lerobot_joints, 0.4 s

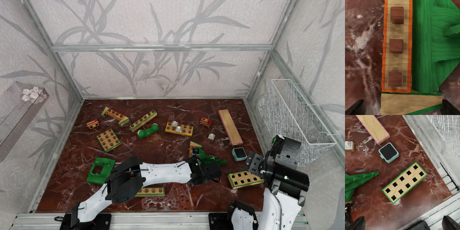R joints -26 42 67 -81 1 3, 136 -377 266, 49 -26 -83, -48 -87 -1, 82. L joints -74 136 108 -51 -27 -64, 212 -151 36, 49 -4 -87, -12 -99 -2, 81. Camera -130 -57 876, 64 0 -77, 0 -100 -1
{"right_j1.pos": -26.2, "right_j2.pos": 42.1, "right_j3.pos": 66.8, "right_j4.pos": -81.4, "right_j5.pos": 1.3, "right_j6.pos": 2.6, "right_grip.pos": 87, "left_j1.pos": -73.7, "left_j2.pos": 135.9, "left_j3.pos": 108.0, "left_j4.pos": -51.1, "left_j5.pos": -27.4, "left_j6.pos": -64.1, "left_grip.pos": 87}

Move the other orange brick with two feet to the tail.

{"right_j1.pos": -20.9, "right_j2.pos": 45.9, "right_j3.pos": 59.7, "right_j4.pos": -72.5, "right_j5.pos": -1.2, "right_j6.pos": -2.2, "right_grip.pos": 88, "left_j1.pos": -70.6, "left_j2.pos": 126.6, "left_j3.pos": 104.3, "left_j4.pos": -53.4, "left_j5.pos": -27.6, "left_j6.pos": -64.8, "left_grip.pos": 87}
